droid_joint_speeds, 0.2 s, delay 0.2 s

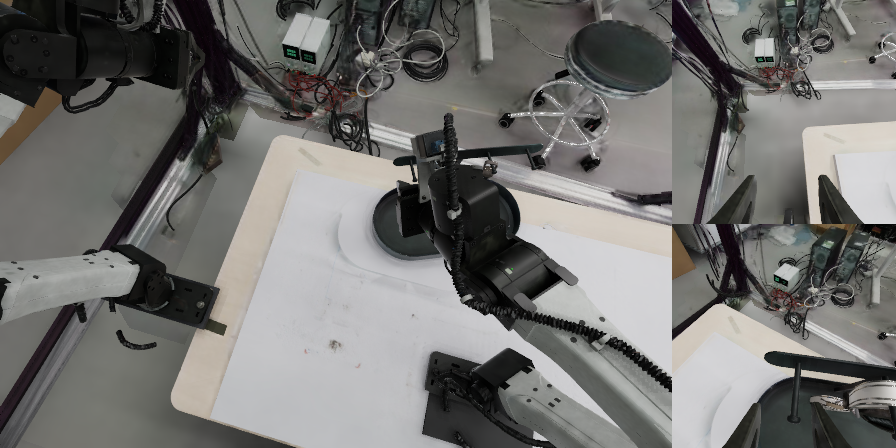R joints 46 61 41 -16 13 8, 260 -97 182, 72 40 -57, 50 -86 2, 37. L joints -13 67 83 -61 -8 -6, 301 262 315, 71 -2 -70, -6 -100 -3, 44. Camera -32 -50 704, 35 9 -93, 26 -96 0

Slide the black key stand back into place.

[-0.01, 0.00, 0.00, 0.00, -0.01, 0.00, 0.59, 0.00, 0.00, 0.00, 0.00, 0.00, 0.00, 0.53]
